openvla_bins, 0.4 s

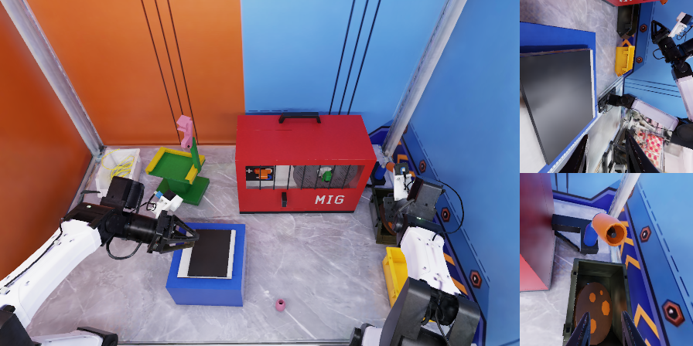R 394 70 850, 27 -21 94, 95 -13 -30, 30. L -164 160 726, 89 29 36, 46 -58 -68, 35. Camera 873, 0 -65 -76

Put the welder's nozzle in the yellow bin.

141 97 122 151 94 139 80 128 128 128 128 128 128 97
